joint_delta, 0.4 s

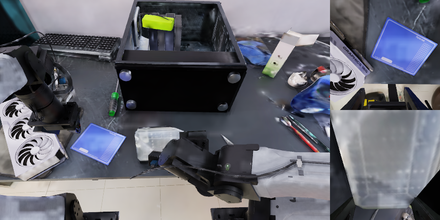R joints 68 60 26 -27 42 -36, 187 -68 86, 75 8 -65, 65 1 76, 79. L joints 11 76 60 -68 1 10, 228 272 122, 9 0 -100, 2 -100 0, 57. Camera -67 10 564, 63 -3 -77, -3 -100 1

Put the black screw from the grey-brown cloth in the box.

R358551611429323441490 L510486502499505522501
